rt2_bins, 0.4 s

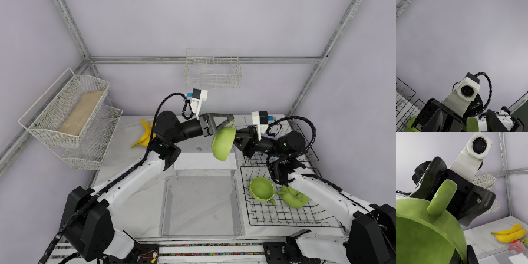R 298 -51 362, 21 96 19, 96 -17 -22, 7. L 312 -43 427, 17 -96 23, -70 5 71, 43. Camera -55 59 796, 64 -1 -76, -1 -100 1

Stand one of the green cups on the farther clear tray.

0 128 128 128 128 128 128 255 128 128 131 127 126 128 132
